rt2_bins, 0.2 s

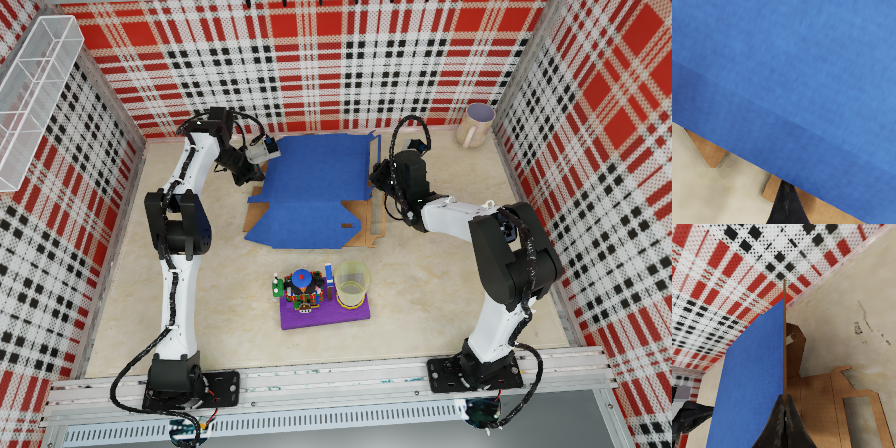R 492 -138 144, 86 29 -42, -10 -71 -70, 2. L 542 178 62, 15 -47 -87, -95 -33 1, 0. Camera -111 3 874, 51 -3 -86, -6 -100 0

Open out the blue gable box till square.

0 129 136 131 100 133 127 253 128 129 128 128 128 128 255
